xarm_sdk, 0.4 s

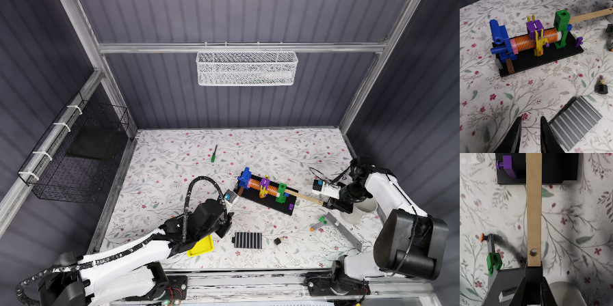R 248 -329 91, 11 23 -97, 91 -42 0, 16. L 205 58 138, 58 -54 -62, -70 -72 -3, 21. Camera -123 62 872, 63 -1 -78, -2 -100 0
right.set_servo_cartesian([248.2, -328.6, 91.2, 179.8, -14.9, 65.2])
right.set_gripper_position(141)
left.set_servo_cartesian([205.1, 58.5, 137.6, -177.5, -51.8, -46.1])
left.set_gripper_position(188)

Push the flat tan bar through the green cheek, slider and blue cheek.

right.set_servo_cartesian([266.4, -300.9, 93.5, 179.1, -18.2, 65.4])
right.set_gripper_position(122)
left.set_servo_cartesian([205.1, 58.5, 137.5, -177.3, -51.9, -46.3])
left.set_gripper_position(187)
